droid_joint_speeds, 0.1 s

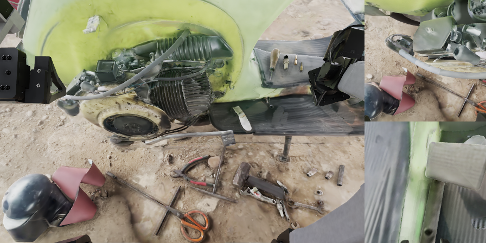R joints -20 106 74 -16 23 55, 433 -432 317, 43 -57 -70, -90 -23 -37, 27. L joints 14 76 98 -85 7 11, 268 257 506, 45 0 -89, 1 -100 0, 92. Camera 55 0 755, 52 0 -86, 0 -100 0

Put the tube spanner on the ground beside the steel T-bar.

[-0.05, 0.07, 0.00, 0.08, -0.04, -0.03, 0.71, 0.00, 0.00, 0.00, 0.00, 0.00, 0.00, 0.00]
